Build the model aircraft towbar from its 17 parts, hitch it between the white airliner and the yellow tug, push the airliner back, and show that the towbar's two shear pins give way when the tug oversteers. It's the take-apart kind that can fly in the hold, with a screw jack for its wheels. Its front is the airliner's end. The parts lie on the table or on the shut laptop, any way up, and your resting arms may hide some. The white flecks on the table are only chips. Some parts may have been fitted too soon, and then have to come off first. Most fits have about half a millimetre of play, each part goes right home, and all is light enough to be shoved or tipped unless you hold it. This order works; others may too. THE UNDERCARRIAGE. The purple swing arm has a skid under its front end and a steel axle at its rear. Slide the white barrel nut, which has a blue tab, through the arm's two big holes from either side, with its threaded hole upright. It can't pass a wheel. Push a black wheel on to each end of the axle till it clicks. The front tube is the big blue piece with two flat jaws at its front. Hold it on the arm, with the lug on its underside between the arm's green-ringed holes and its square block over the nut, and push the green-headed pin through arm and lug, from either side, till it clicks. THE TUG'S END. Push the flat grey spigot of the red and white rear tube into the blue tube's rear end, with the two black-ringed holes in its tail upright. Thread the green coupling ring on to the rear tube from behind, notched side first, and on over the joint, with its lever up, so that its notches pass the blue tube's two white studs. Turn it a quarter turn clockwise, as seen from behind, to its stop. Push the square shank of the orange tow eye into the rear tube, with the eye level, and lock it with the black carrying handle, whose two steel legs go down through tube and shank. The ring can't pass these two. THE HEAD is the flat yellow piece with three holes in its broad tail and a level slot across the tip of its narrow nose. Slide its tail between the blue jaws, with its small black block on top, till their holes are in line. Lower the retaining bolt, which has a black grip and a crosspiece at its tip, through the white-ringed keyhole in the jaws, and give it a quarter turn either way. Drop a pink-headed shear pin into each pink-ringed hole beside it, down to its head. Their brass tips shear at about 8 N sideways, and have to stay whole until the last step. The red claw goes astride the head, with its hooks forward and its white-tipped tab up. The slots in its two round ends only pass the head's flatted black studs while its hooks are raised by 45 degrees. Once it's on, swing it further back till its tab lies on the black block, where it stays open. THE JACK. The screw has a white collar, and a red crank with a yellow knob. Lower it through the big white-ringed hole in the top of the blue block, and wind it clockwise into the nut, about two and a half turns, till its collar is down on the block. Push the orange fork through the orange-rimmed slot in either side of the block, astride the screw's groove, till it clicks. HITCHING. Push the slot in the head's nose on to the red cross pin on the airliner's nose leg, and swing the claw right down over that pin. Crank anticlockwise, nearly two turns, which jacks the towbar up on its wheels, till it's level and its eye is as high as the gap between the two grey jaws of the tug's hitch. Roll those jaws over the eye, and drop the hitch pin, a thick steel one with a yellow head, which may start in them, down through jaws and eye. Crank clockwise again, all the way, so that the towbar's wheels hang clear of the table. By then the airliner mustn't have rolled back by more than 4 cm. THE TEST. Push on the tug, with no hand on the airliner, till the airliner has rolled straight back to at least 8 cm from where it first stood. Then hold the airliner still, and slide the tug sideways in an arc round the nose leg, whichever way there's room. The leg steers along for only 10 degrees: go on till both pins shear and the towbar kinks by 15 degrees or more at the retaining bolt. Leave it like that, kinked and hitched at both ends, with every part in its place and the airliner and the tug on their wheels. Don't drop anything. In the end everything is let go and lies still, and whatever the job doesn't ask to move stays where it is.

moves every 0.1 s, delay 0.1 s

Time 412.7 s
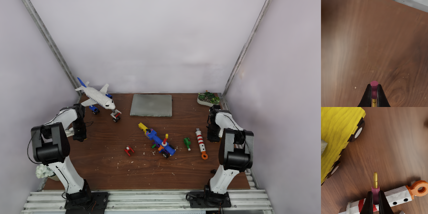C551 R576712357508600498475500403010 L385713357476596489471504596010

R452493511499493521491 L548489512505507499491
R452492510499493521491 L548490510504506499491
R451491509498493521491 L549491508504506499491
R450491508498493521491 L550492507504506498491
